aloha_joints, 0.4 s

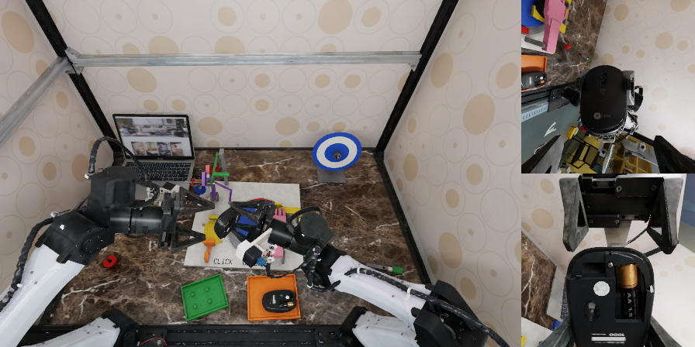R joints 45 66 32 44 -26 -65, 212 6 313, 33 93 15, 30 -25 92, 60. L joints -29 57 69 -44 48 -79, 173 69 353, 14 -92 -36, 29 -31 91, 90. Camera -135 -54 879, 65 0 -76, -1 -100 0
[-0.505, 1.003, 1.211, -0.762, 0.829, -1.382, 0.96, 0.793, 1.154, 0.567, 0.771, -0.452, -1.130, 0.65]

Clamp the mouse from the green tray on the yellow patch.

[-0.501, 1.013, 1.220, -0.745, 0.809, -1.393, 0.96, 0.799, 1.157, 0.576, 0.813, -0.444, -1.132, 0.21]
